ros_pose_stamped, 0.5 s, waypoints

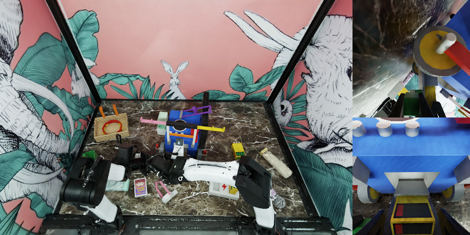R 279 39 109, 78 -13 -61, -16 -99 1, 71. L 281 139 53, 37 -83 -43, 66 -9 74, 18. Camera -122 55 888, 63 0 -77, 0 -100 1
right_pose: {position: {x: 0.2787, y: 0.0386, z: 0.1093}, orientation: {x: 0.895, y: -0.070, z: 0.439, w: 0.039}}
right_gripper: {position: 0.0710}
left_pose: {position: {x: 0.2809, y: 0.1389, z: 0.0532}, orientation: {x: 0.736, y: 0.414, z: -0.052, w: 0.533}}
left_gripper: {position: 0.0179}

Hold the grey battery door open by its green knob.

right_pose: {position: {x: 0.2767, y: 0.0386, z: 0.1056}, orientation: {x: 0.902, y: -0.060, z: 0.427, w: 0.031}}
right_gripper: {position: 0.0720}
left_pose: {position: {x: 0.2810, y: 0.1390, z: 0.0532}, orientation: {x: 0.736, y: 0.414, z: -0.052, w: 0.533}}
left_gripper: {position: 0.0048}
